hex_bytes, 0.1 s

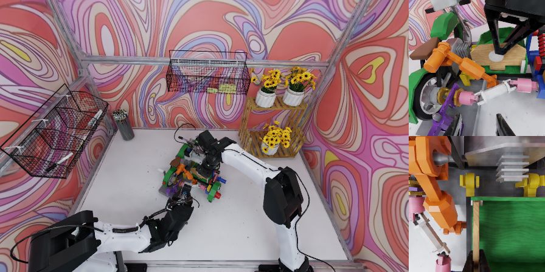R 3 706 456, -31 93 17, 47 0 88, 4. L -65 711 355, 18 31 93, 94 24 -26, 33. Camera 818, 2 72 70, 100 -2 0

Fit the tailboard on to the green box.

7F97FF8177F57F0800FFF800800800800800800AA2
